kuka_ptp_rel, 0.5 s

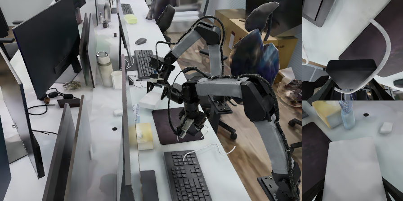R joints -27 103 53 -26 -50 -68, 351 -347 64, 50 61 -62, 75 -66 -5, 87. L joints -51 124 104 -68 18 -91, 226 -51 83, -23 -21 -95, 64 -77 2, 60. Camera 541 742 801, -13 -81 -57, -99 15 0

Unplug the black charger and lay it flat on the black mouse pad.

R: PTP_REL {A1 -5.45, A2 16.53, A3 22.08, A4 -19.07, A5 -0.64, A6 -16.29}
R: GRIP(45.9)
L: PTP_REL {A1 -1.38, A2 9.59, A3 12.41, A4 -2.31, A5 -0.05, A6 -2.49}
L: GRIP(18.0)
